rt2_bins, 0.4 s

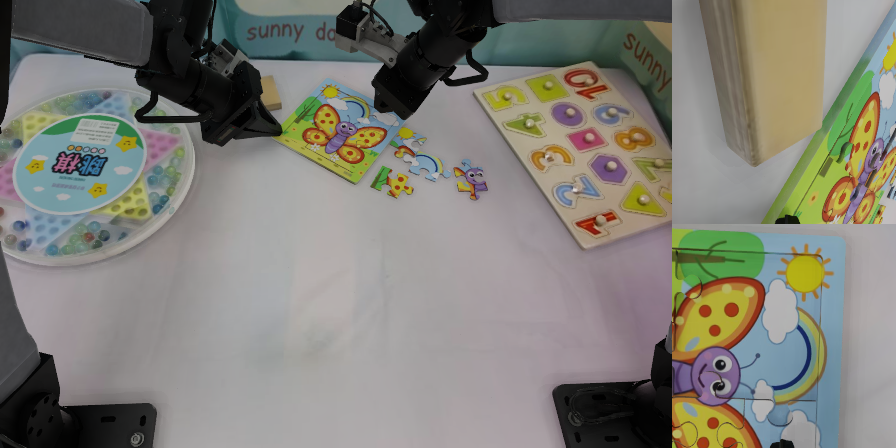R 422 -58 42, 26 34 -91, 82 -57 3, 0. L 403 96 17, 14 -66 -73, 14 -72 68, 0. Camera -61 44 533, 50 -5 -86, -5 -100 3

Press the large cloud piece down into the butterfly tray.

0 128 128 127 128 129 128 255 128 128 128 128 128 128 255
